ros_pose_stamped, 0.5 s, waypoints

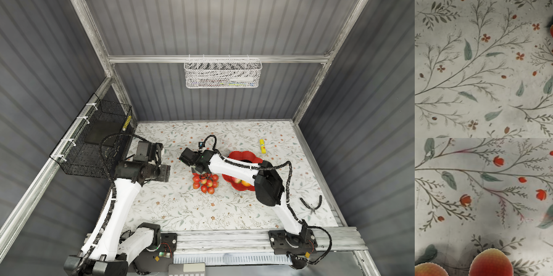R 337 87 96, 57 -3 -82, 0 -100 3, 36. L 235 270 212, 45 -7 -89, -15 -99 -1, 67. Camera -126 70 876, 64 -1 -77, -2 -100 0
right_pose: {position: {x: 0.3373, y: 0.0873, z: 0.0956}, orientation: {x: 0.955, y: 0.003, z: 0.296, w: 0.015}}
right_gripper: {position: 0.0364}
left_pose: {position: {x: 0.2346, y: 0.2700, z: 0.2118}, orientation: {x: 0.969, y: -0.076, z: 0.236, w: 0.015}}
left_gripper: {position: 0.0666}

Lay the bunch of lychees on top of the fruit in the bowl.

right_pose: {position: {x: 0.3373, y: 0.0910, z: 0.0893}, orientation: {x: 0.958, y: 0.013, z: 0.288, w: 0.003}}
right_gripper: {position: 0.0000}
left_pose: {position: {x: 0.2344, y: 0.2700, z: 0.2119}, orientation: {x: 0.969, y: -0.076, z: 0.236, w: 0.015}}
left_gripper: {position: 0.0676}
